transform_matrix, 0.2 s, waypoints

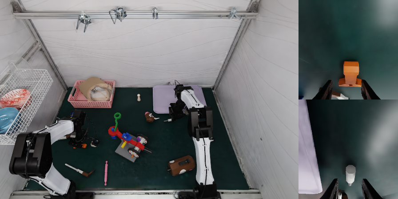R 458 -216 32, -6 26 -96, -97 -23 0, 40. L 285 339 30, 7 21 -97, -98 18 -3, 44. Camera -125 -61 900, 65 -1 -76, -1 -100 0
right matrix: 0.220 -0.974 -0.060 0.458 -0.937 -0.228 0.265 -0.216 -0.272 -0.002 -0.962 0.032; gripper: 0.040
left matrix: -0.171 -0.983 0.072 0.285 -0.960 0.182 0.212 0.339 -0.221 -0.033 -0.975 0.030; gripper: 0.044

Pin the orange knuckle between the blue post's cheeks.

right matrix: 0.223 -0.972 -0.076 0.457 -0.935 -0.235 0.265 -0.215 -0.275 0.012 -0.961 0.020; gripper: 0.041
left matrix: -0.176 -0.983 0.050 0.279 -0.960 0.182 0.212 0.341 -0.217 -0.011 -0.976 0.017
